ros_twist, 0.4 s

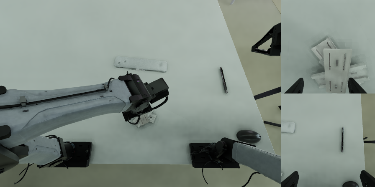R 280 -359 321, 48 -1 -88, -2 -100 0, 95. L 165 21 62, 4 4 -100, 40 -92 -2, 66. Camera 53 -2 564, 36 1 -93, 1 -100 0

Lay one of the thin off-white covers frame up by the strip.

right_twist: {linear: {x: 0.000, y: 0.000, z: 0.000}, angular: {x: 0.00, y: 0.00, z: 0.00}}
right_gripper: {position: 0.095}
left_twist: {linear: {x: 0.004, y: -0.005, z: -0.054}, angular: {x: -0.02, y: -0.02, z: 0.00}}
left_gripper: {position: 0.066}
